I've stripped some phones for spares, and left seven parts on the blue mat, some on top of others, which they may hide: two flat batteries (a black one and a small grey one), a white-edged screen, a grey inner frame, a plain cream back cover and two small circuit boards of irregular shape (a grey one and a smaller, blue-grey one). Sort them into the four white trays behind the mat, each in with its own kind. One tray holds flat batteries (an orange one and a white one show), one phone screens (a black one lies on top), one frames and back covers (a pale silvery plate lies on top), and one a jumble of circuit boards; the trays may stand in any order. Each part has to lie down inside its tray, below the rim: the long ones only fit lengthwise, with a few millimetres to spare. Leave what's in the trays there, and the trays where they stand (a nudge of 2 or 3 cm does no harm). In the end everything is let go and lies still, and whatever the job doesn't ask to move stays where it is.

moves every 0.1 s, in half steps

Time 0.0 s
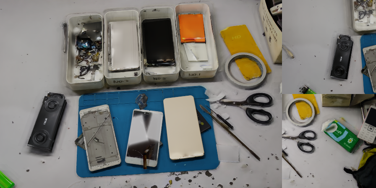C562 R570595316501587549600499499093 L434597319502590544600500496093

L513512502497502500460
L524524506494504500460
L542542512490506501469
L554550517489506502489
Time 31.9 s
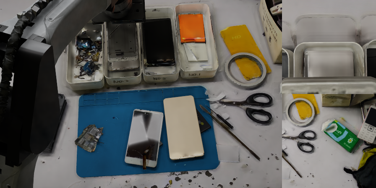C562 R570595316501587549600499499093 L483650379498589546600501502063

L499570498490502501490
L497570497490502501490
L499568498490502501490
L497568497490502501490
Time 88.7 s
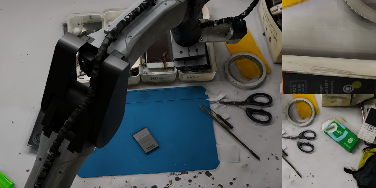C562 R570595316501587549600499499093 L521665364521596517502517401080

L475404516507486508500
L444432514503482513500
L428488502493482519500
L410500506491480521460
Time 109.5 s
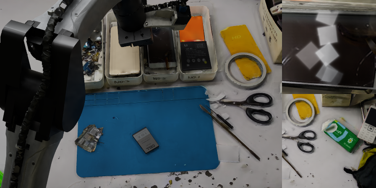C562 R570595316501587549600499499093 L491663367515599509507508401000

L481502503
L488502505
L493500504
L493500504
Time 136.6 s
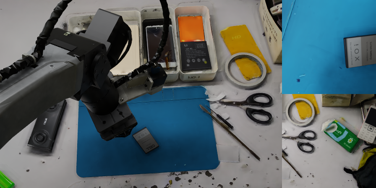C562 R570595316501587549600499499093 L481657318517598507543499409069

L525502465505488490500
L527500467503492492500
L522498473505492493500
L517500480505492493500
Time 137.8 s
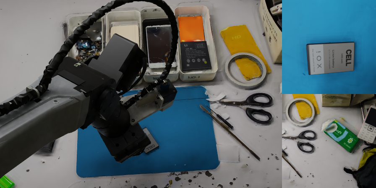C562 R570595316501587549600499499093 L487658310520597509548498412069

hold
hold
hold
hold
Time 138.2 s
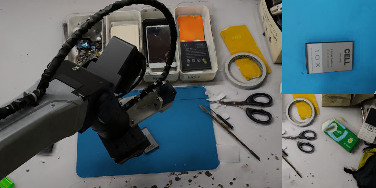C562 R570595316501587549600499499093 L487658310521597510548499413069

hold
hold
hold
L505508503
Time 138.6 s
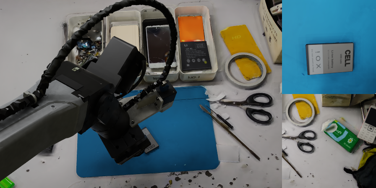C562 R570595316501587549600499499093 L487658310521597511549499413069

L512514508
L527530516
L532544522
L531544524
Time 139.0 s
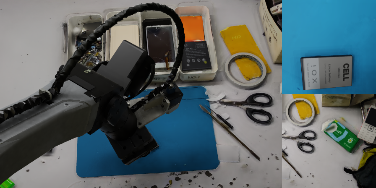C562 R570595316501587549600499499093 L490662311521597510548499412069

L525536523
L522528523
L518526521
L513526515
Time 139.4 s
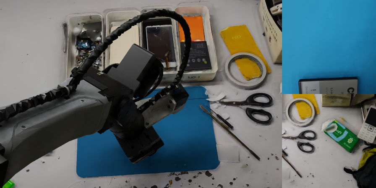C562 R570595316501587549600499499093 L493666313521597511548500412069

L508526509
L504528505
L501532502
L500534500
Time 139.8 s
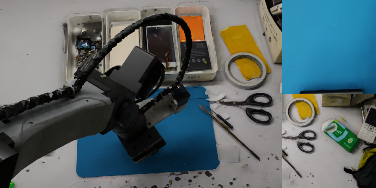C562 R570595316501587549600499499093 L494668314522597512548500413069

L500534500
L500526500
L499520498
L497516500
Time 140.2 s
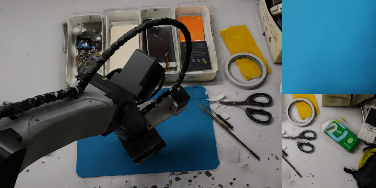C562 R570595316501587549600499499093 L494670314522597512549500413069

L499516498
L497516497
L497516497495498504500
L496512495
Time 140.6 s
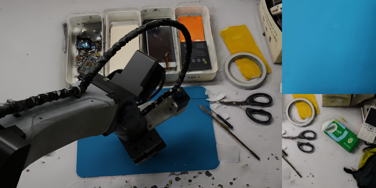C562 R570595316501587549600499499093 L494671314521597512549500413069

L499506498
L499504498
L499504498
L499504498
L499504498
L499504498
L499504498
L499504498
L499504498
L499504498
L499504498
L499504498498502501468
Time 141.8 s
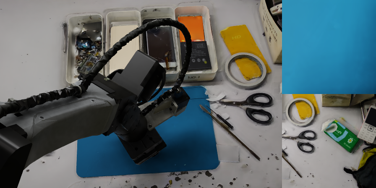C562 R570595316501587549600499499093 L494671314521597512549500413061

L499504498498502501468
L497502497498502501483
L496498495498502501489
L496498495498500501489
L496498495498500501489
L496498495
L497498497
L496498495
L497498497
L497498497
hold
L499484498
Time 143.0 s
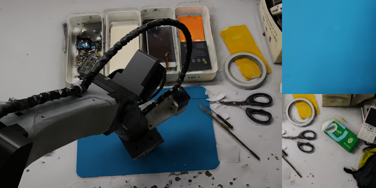C562 R570595316501587549600499499093 L494671314521597512549500413049

L499468498
L500432500
L504396505
L521374534509504495490
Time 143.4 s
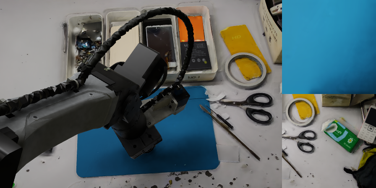C562 R570595316501587549600499499093 L493665313518598508549498413049

L535370557513508494490
L544412570510512497490
L541456570506514500490
L539494567504516505490
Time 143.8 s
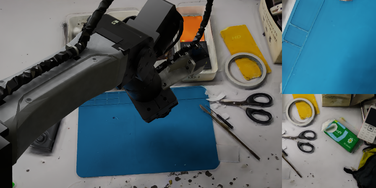C562 R570595316501587549600499499093 L501651325521597512546502411049

L528500548503514503490
L533488556510514499490
L540478571513514497490
L551478588515514495490
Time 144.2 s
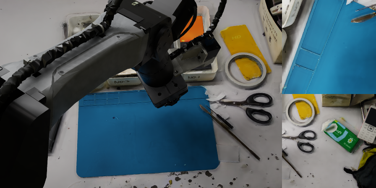C562 R570595316501587549600499499093 L506653333519597512540503409049

L540484568512512495490
L536488564511512498490
L536486567511514498490
L545482583513514497490
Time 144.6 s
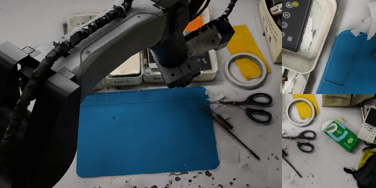C562 R570595316501587549600499499093 L513653343520597514535506407049

L537486568510512497490
L527488556509510498490
L519488547507510499490
L520484548509508498490
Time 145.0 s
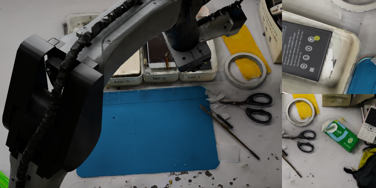C562 R570595316501587549600499499093 L518653351521597516531509405049

L516486544507508496490
L513488536507506496490
L509488532506506498490
L509488532507504496490
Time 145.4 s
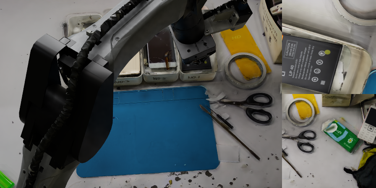C562 R570595316501587549600499499093 L520653355521596516528510405049

L509486532507504496490
L508488530507504496490
L507488533507504496490
L505488527505504496490
